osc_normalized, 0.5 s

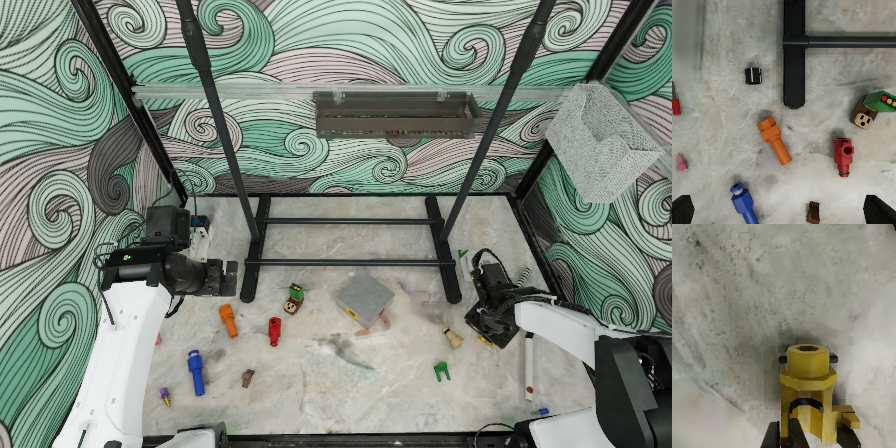R 262 -308 30, 17 -20 -96, -76 -65 0, 3. L 292 326 237, 43 0 -90, 0 -100 0, 97. Camera -52 74 844, 63 -1 -78, -1 -100 1

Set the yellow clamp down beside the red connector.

[-0.005, 0.035, 0.235, 0.007, 0.006, 0.077, 1.00, -0.059, 0.245, -0.228, -0.012, 0.127, 0.121, 0.20]
